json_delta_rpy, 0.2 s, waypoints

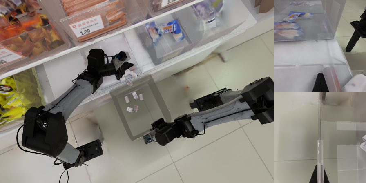R -23 2 -106, 5 51 -86, 100 4 9, 4. L 326 -14 12, 0 -93 -38, -100 0 0, 0. Camera 69 53 625, 19 -7 -98, -37 -93 0

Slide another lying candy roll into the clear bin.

{"right": {"rotation": {"roll": 0.1, "pitch": 0.0, "yaw": 0.0}, "grip": 0.00}, "left": {"position": {"x": -29.4, "y": -7.6, "z": 1.8}, "rotation": {"roll": 0.2, "pitch": 0.7, "yaw": 0.6}}}
